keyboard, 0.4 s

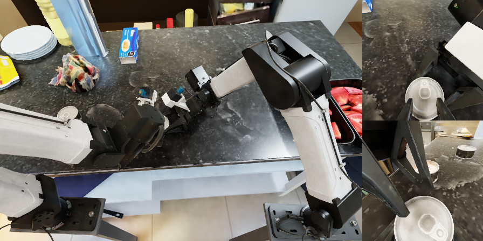R -66 542 353, -87 25 -43, -43 3 90, 64. L -80 498 334, 22 60 77, 97 -5 -24, 33. Camera 562, -1 83 56, 100 1 0

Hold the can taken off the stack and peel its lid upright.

R> r1 x40 L> f2 w1 x1
